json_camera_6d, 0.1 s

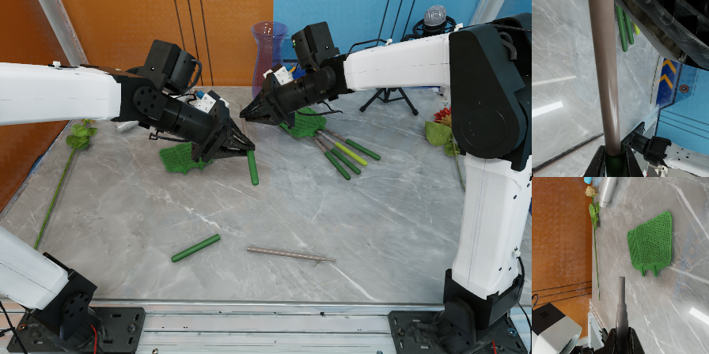R -40 -131 651, -86 25 45, 50 54 68, 9. L -36 -55 579, 80 31 51, 58 -61 -54, 13. Camera 541, 0 -68 -73
{"right": {"position": [-0.040, -0.131, 0.651], "rotation": [0.073, -0.806, 0.587, 0.504, 0.538, 0.676], "gripper": 0.009}, "left": {"position": [-0.036, -0.055, 0.579], "rotation": [-0.142, -0.734, 0.664, 0.581, -0.605, -0.544], "gripper": 0.013}}

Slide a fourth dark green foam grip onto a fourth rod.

{"right": {"position": [-0.041, -0.129, 0.650], "rotation": [0.064, -0.803, 0.592, 0.502, 0.539, 0.676], "gripper": 0.000}, "left": {"position": [-0.042, -0.069, 0.593], "rotation": [-0.142, -0.742, 0.655, 0.588, -0.596, -0.547], "gripper": 0.012}}
